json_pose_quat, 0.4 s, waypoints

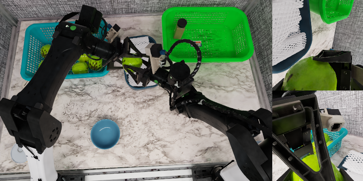R 418 0 181, 59 80 -10, 75 -59 -30, 66. L 421 7 184, -12 -82 -56, 2 -57 82, 92. Camera 143 5 750, 28 -2 -96, -5 -100 0
{"right": {"position": [0.418, 0.000, 0.181], "rotation": [0.392, -0.704, -0.228, -0.546], "gripper": 0.066}, "left": {"position": [0.421, 0.007, 0.184], "rotation": [0.465, 0.883, -0.016, -0.057], "gripper": 0.092}}

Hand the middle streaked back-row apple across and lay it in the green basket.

{"right": {"position": [0.434, -0.061, 0.171], "rotation": [0.376, -0.731, -0.214, -0.529], "gripper": 0.026}, "left": {"position": [0.434, 0.056, 0.204], "rotation": [0.439, 0.898, 0.003, -0.038], "gripper": 0.093}}
